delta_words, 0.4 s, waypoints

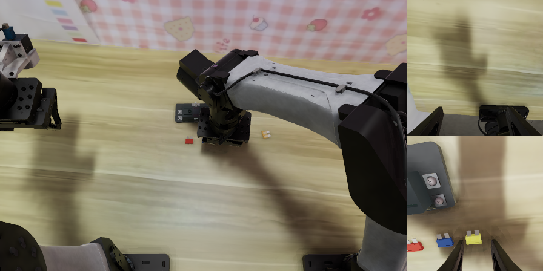R 41 605 230, 2 100 -3, 99 -3 -14, 35. L -285 432 194, -1 100 0, 100 1 0, 76. Camera 622, 0 93 37, 100 0 0

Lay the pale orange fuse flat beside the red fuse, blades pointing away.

R right 55 up 35 away 12 tipaway 1 cw 34 open 1 L close 1
